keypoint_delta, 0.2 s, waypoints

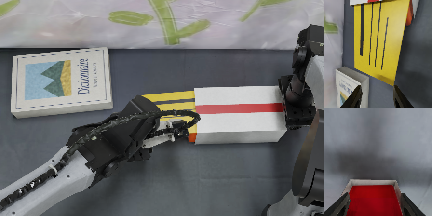R 299 881 359, 8 100 -1, 4 -1 -100, 75. L -45 837 306, 20 82 53, 16 51 -84, 47. Camera 954, 0 92 39, 100 0 0

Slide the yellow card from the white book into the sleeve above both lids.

R500500500500500505500500496 L470502536518508431529534454
